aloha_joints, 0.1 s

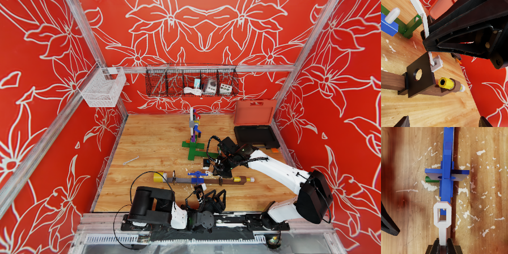R joints 40 83 62 -51 -22 -47, 197 -57 123, -2 47 -88, 100 1 -1, 5. L joints -94 105 29 61 -57 -66, 111 -71 98, 80 -58 -15, -26 -56 79, 68. Camera -138 59 881, 65 1 -76, 0 -100 -1
[-1.642, 1.840, 0.504, 1.073, -0.998, -1.145, 0.71, 0.706, 1.452, 1.078, -0.887, -0.386, -0.825, 0.06]

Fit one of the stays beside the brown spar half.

[-1.642, 1.840, 0.504, 1.073, -0.998, -1.145, 0.71, 0.750, 1.504, 1.140, -0.965, -0.278, -0.790, 0.00]
